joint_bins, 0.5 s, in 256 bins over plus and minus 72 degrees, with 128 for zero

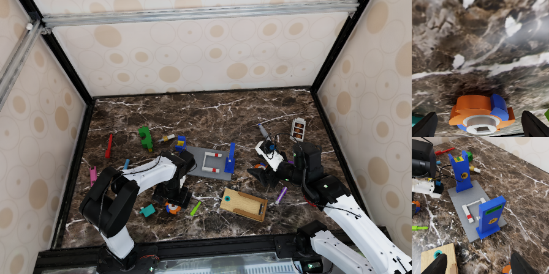R joints 20 47 37 -25 -24 -17, 238 -146 199, 56 64 -52, 75 -66 0, 63. L joints -39 101 58 -61 5 -17, 173 152 24, -24 9 -97, -35 -94 0, 87. Camera -113 46 927, 54 -4 -84, -7 -100 0

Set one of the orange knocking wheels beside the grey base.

128 128 128 128 128 128 172 128 128 128 127 127 128 56
